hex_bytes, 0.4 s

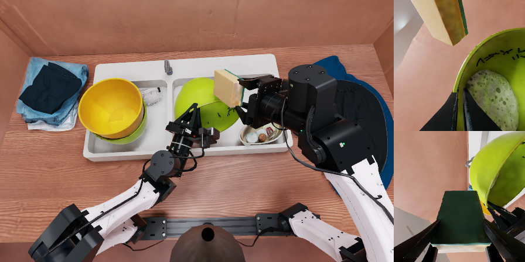R 79 480 293, -62 45 64, -5 80 -60, 55. L -25 579 303, 35 -20 92, 49 87 1, 5. Camera 887, -3 93 38, 100 4 0

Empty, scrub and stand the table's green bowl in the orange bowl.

8058037FA800800800D7E7FB7FD808800800800FFF
